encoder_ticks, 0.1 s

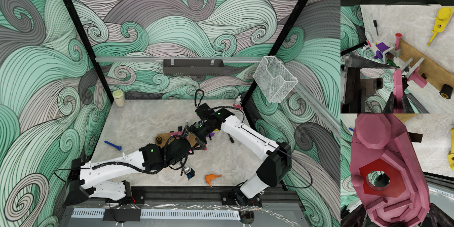R joints 34 94 86 -67 -43 56, 213 -14 216, -23 66 -71, -33 -74 -58, 88. L joints -69 71 61 -36 -19 91, 175 -2 225, 54 -50 -67, -24 68 -70, 12. Camera -132 66 861, 65 1 -76, 1 -100 0
2440,3122,3030,1289,1564,2686,88,1261,2856,2748,1639,1830,3084,12

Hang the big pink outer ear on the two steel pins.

2440,3123,3033,1286,1564,2686,96,1261,2856,2750,1636,1830,3084,0
